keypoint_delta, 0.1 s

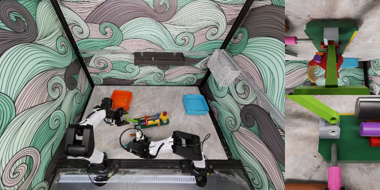R -22 852 339, -17 51 84, 98 0 19, 13. L -106 767 423, 76 64 14, -18 0 98, 77. Camera 887, 0 76 65, 100 -1 0

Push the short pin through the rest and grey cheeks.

R500500500513500503487500497 L498507500506500460493499541
